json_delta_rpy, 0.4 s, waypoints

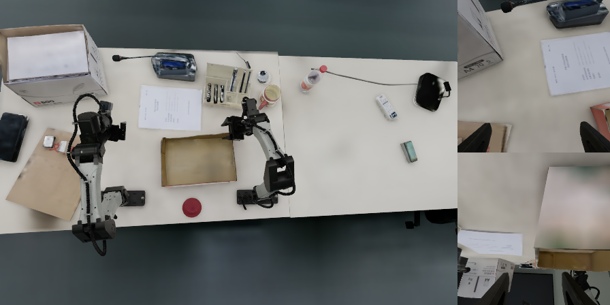R 295 -142 97, -3 61 -79, -100 -8 -3, 56. L 296 312 225, 63 -10 -77, -17 -99 -1, 94. Camera 9 8 1331, 15 -14 -98, -1 -99 14

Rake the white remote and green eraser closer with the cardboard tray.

{"right": {"position": {"x": 1.1, "y": 1.0, "z": -56.6}, "rotation": {"roll": -0.3, "pitch": 5.7, "yaw": 0.1}}, "left": {"position": {"x": 0.2, "y": 0.1, "z": 0.2}}}
